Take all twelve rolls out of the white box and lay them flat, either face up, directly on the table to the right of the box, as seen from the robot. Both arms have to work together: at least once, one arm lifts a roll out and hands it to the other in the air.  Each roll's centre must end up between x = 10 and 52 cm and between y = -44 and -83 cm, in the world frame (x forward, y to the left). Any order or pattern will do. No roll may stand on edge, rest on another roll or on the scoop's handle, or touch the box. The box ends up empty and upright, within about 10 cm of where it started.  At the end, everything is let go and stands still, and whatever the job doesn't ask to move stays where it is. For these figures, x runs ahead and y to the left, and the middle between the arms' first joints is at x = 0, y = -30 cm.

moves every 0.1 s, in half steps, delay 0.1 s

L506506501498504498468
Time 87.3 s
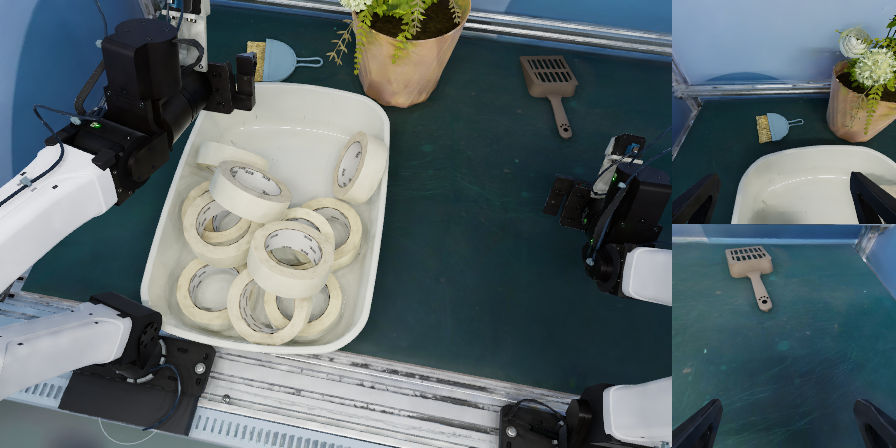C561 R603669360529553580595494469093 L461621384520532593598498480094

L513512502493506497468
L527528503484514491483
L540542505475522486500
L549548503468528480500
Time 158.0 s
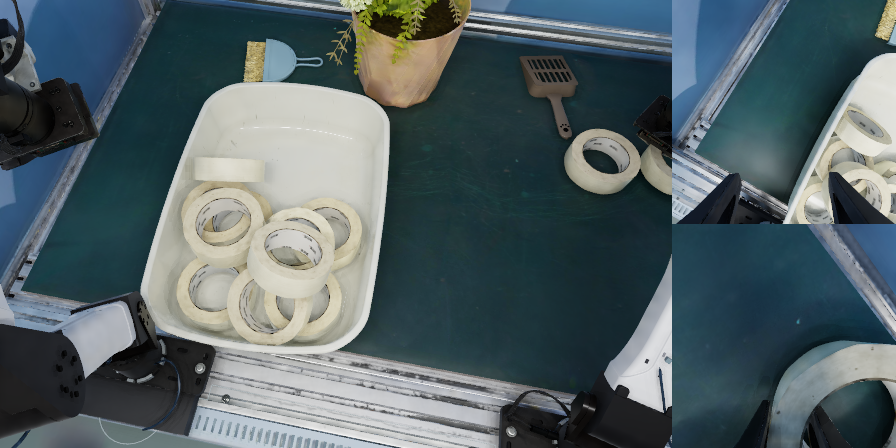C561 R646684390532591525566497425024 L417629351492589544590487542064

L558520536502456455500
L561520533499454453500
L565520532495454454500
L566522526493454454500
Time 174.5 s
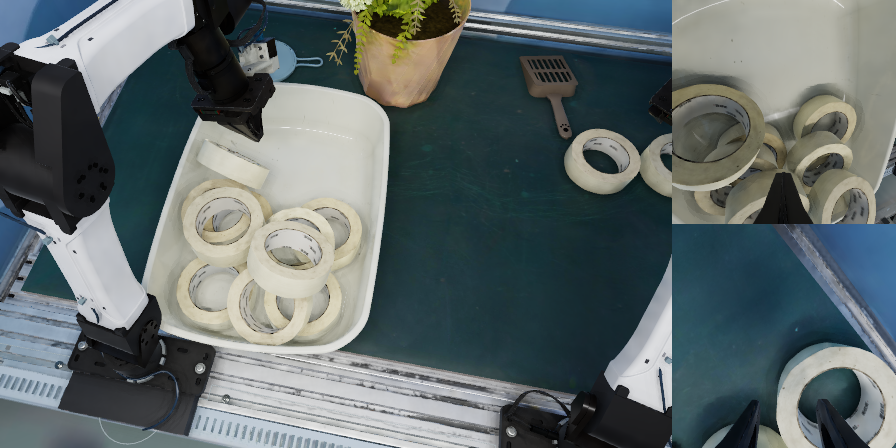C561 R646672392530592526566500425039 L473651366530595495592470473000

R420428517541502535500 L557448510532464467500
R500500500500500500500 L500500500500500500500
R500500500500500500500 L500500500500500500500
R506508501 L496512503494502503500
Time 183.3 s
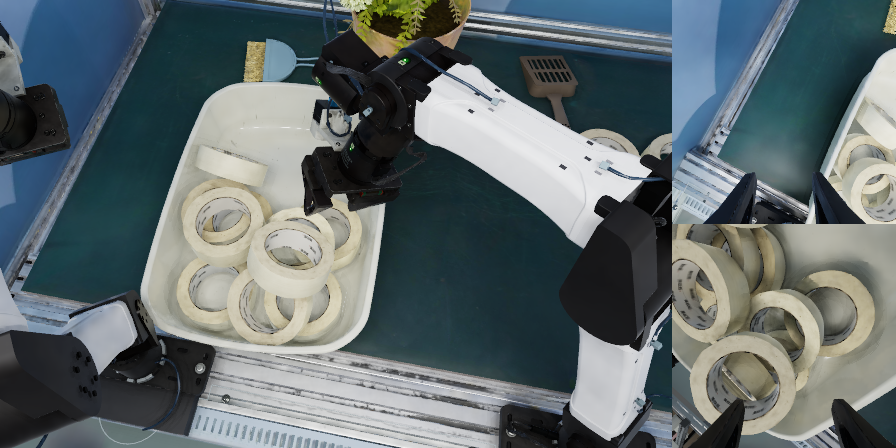C561 R497648334463592493587538533061 L410625347484587546594499533042

R495498493
R497498496
hold
hold
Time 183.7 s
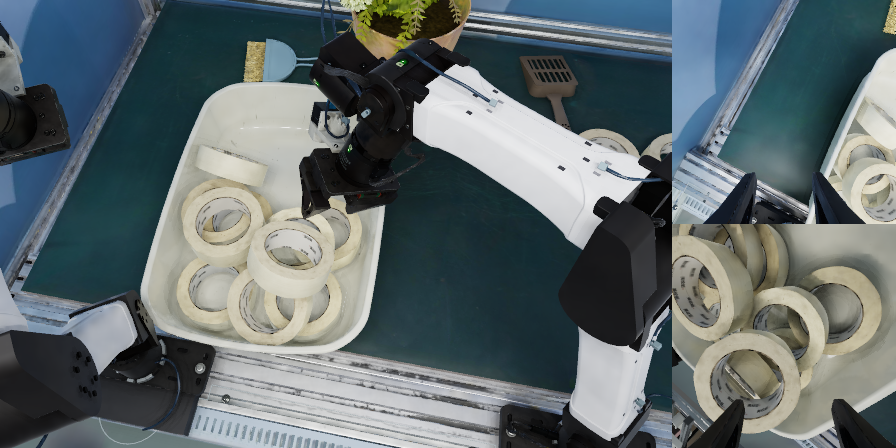C561 R496648334462592492587538532061 L410625347484587546594499533042

R499504494
R497508493
R495520483500504498500
R494530477500508498500
R492534477502510498500
R491524483506510501500
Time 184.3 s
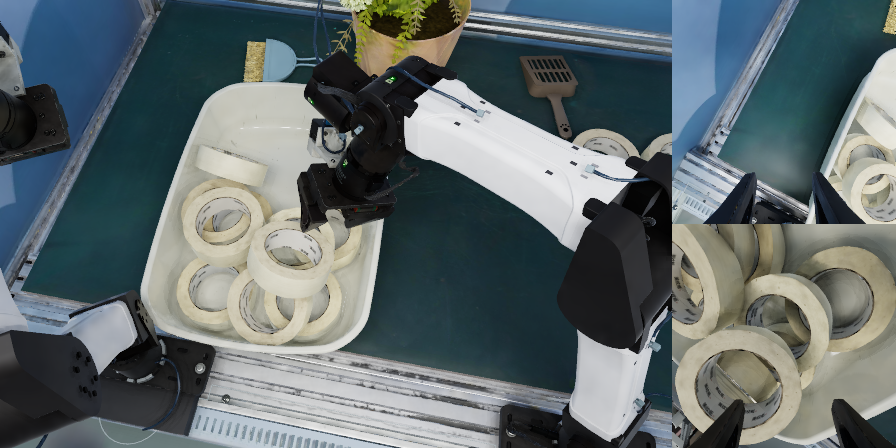C561 R496655329466593487589536529061 L410625347484587546594499533042

R487512494511508504500
R487506498513506506500
R489500504513504506500
R491498504511504506500
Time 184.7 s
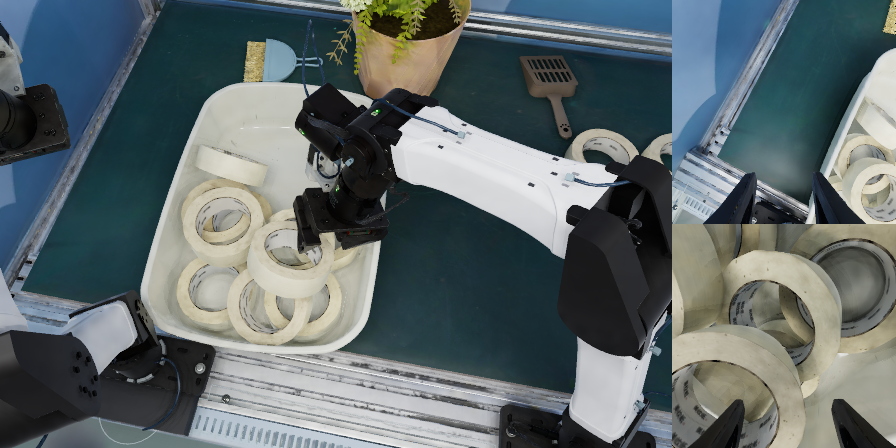C561 R494661326467594488590535527061 L410625347484587546594499533042

R491494506511504506500
R494496503511502506500
R494496503511502504500
R496492503511502504500
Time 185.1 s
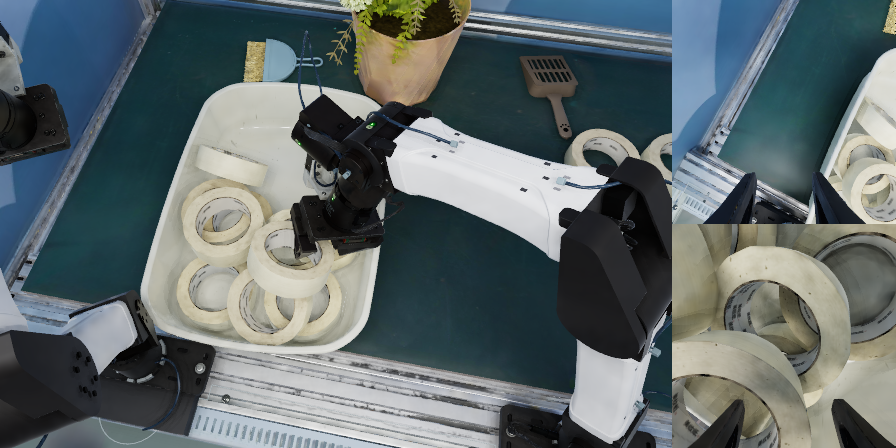C561 R493664325467594489590535526061 L410625347484587546594499533042

R495490505511502506500
R496492503509502504500
R499486504509502504500
R497482507509500504500
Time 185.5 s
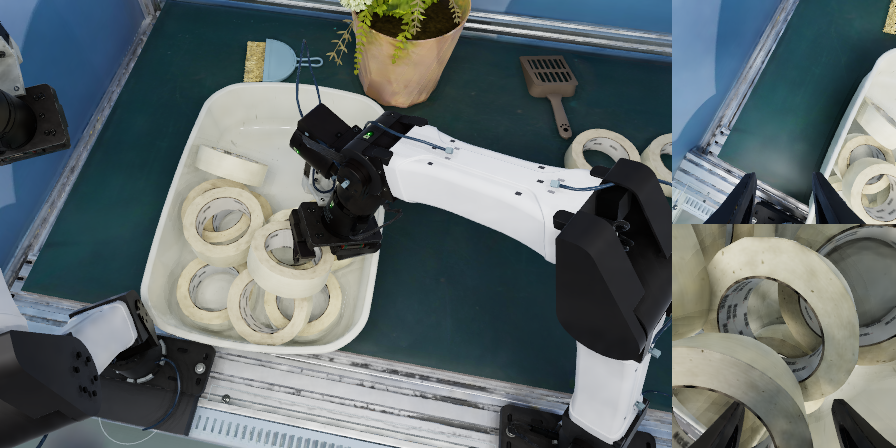C561 R493665324466593489590536526061 L410625347484587546594499533042

R499482506509500504500
R501482506509500504500
R501482506509500504500
R501482506509500504500
R501480506509500502500
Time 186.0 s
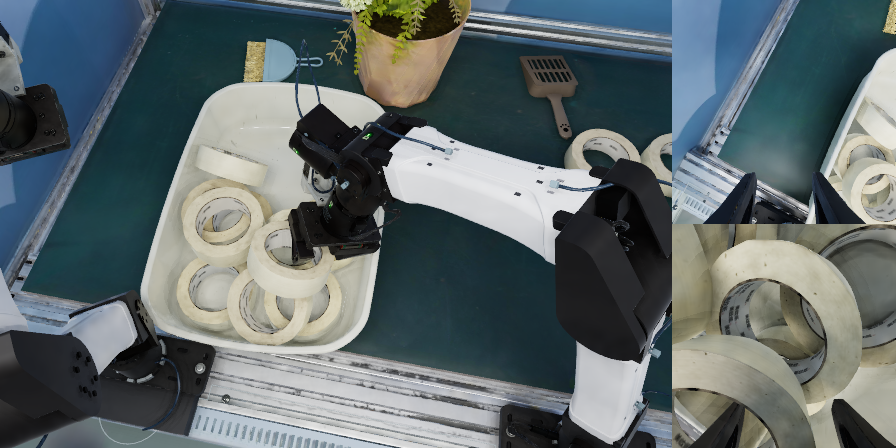C561 R492666325466593490590536526061 L410625347484587546594499533042

R501480506509500502500
R503480506509500502500
R503480506509500502500
R503480506509500502500
R501480506509500502500
R501480506509500502500
R501482504509500502500
R501484504507500503500
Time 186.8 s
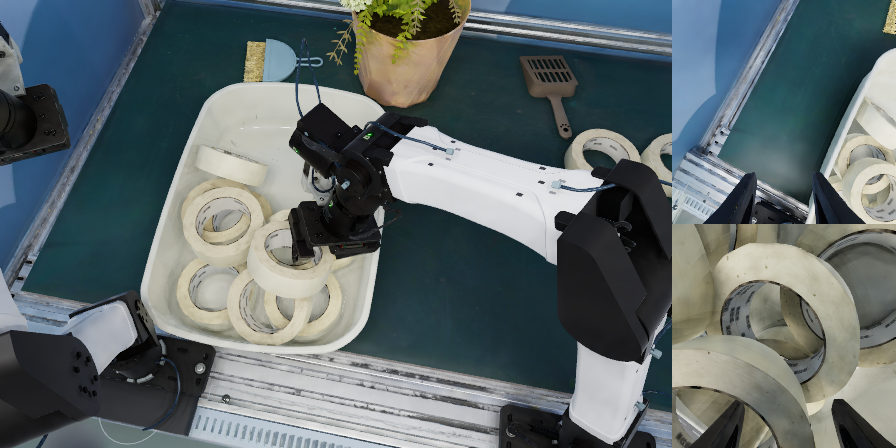C561 R493665325466593491590536526061 L410625347484587546594499533042

R501484504507500503500
R501484504507500503500
R501484504507500503500
R501486504507500503500
R501486504507500503500
R501484504507500503500
R501484504507500503500
R501484504507500503500
R501484504507500503500
R501484504507500503500
R500488502
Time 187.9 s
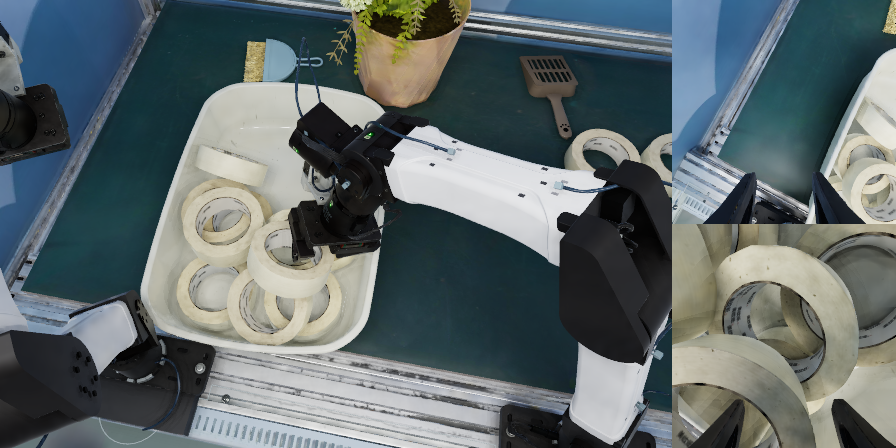C561 R493664325465593492589535527061 L410625347484587546594499533042

R500494500
hold
R502504500
R500504502
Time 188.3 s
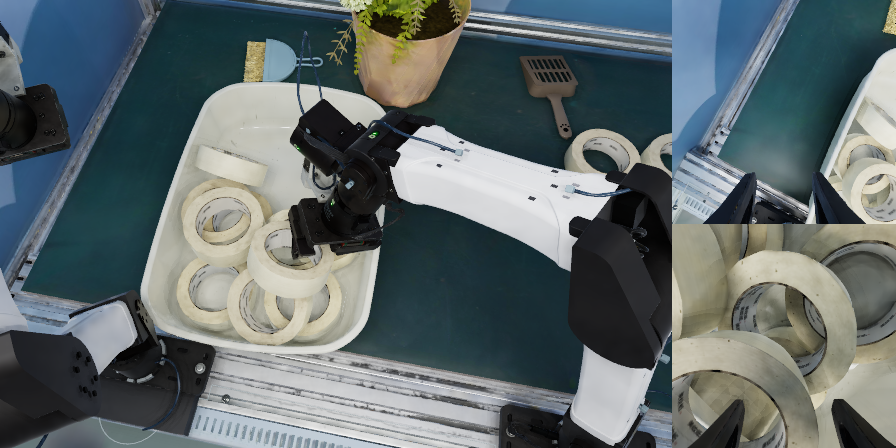C561 R493663325465593494589536528061 L410625347484587546594499533042

R500504502
R500504502500500500460
R500504502500500500460
R500504502500500500460
R500502500498500500477
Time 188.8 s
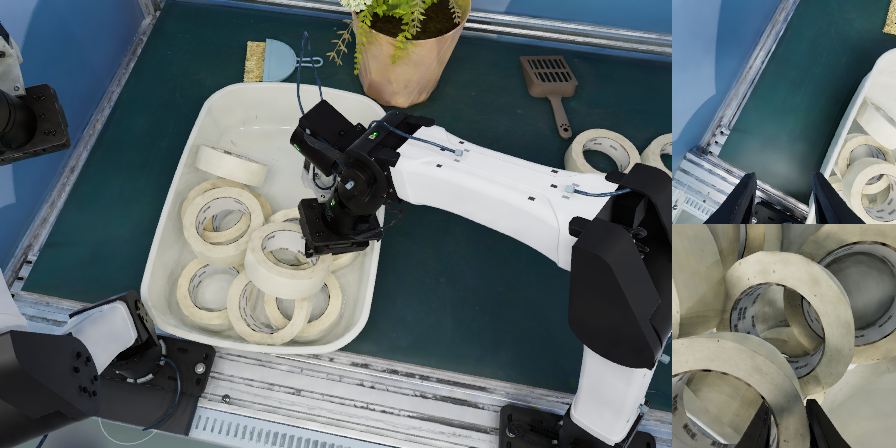C561 R493663325465594494589535528021 L410625347484587546594499533042

R500502498498500502479
R498502498498500502479
R498502498498500502479
hold
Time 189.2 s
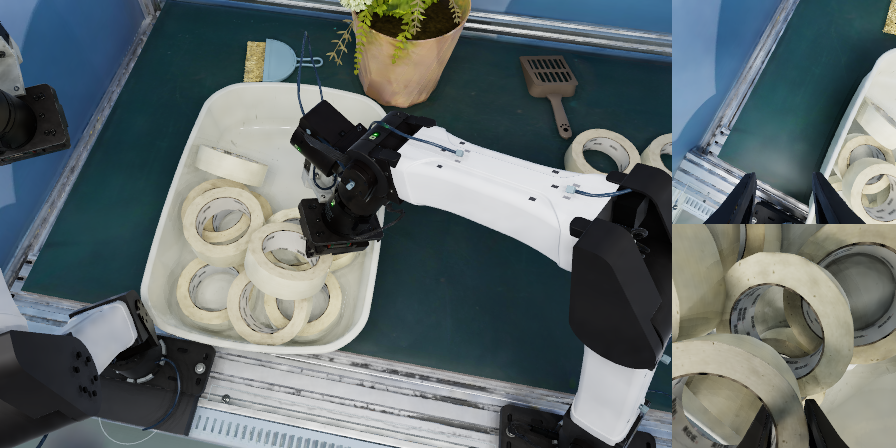C561 R493663325465593494589535528021 L410625347484587546594499533042

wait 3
R498492500
R498482500
R496456501
R494430503
R498406509
R506400511
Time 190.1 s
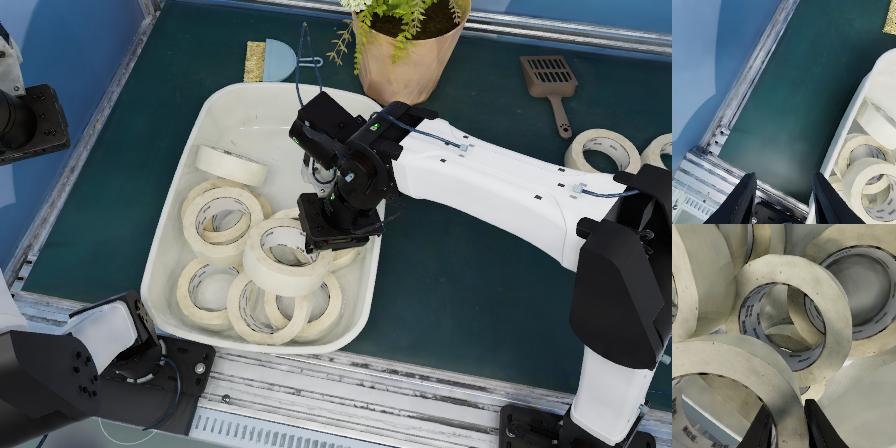C561 R492656326464593495589536528021 L410625347484587546594499533042

R537428521502498498490
R560452535506496497490
R559474531505496495490
R560480539510494498490
